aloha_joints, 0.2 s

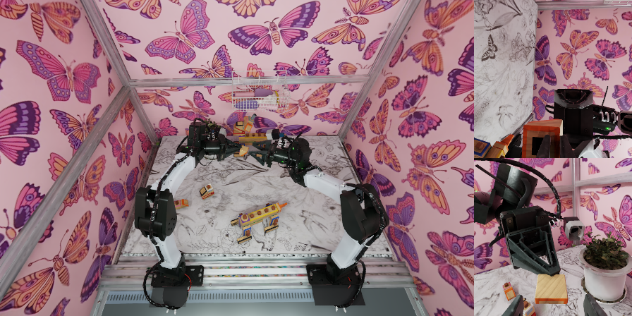R joints 22 101 66 38 -48 9, 412 -3 292, 34 94 3, 93 -33 -13, 49. L joints -13 104 88 -14 60 -64, 428 58 282, 22 -95 -24, 8 -23 97, 8. Camera -121 59 908, 62 1 -79, -1 -100 -2
[-0.231, 1.817, 1.533, -0.247, 1.056, -1.123, 0.08, 0.391, 1.759, 1.150, 0.671, -0.838, 0.162, 0.53]

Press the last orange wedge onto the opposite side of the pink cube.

[-0.231, 1.817, 1.533, -0.247, 1.053, -1.123, 0.00, 0.415, 1.799, 1.111, 0.801, -0.812, 0.200, 0.54]
